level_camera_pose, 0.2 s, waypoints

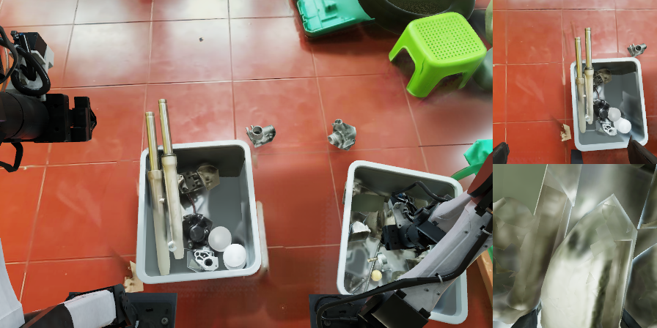R 420 1018 250, -4 98 18, 99 2 12, 57. L -290 494 307, 1 87 49, 100 -2 1, 92. Camera 1056, 1 90 43, 100 -1 0
R605754313496598518599502512057 L428624327501587549600498501092

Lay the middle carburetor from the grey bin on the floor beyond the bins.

R607755315497598519599501511056 L428623327501587549600498501092
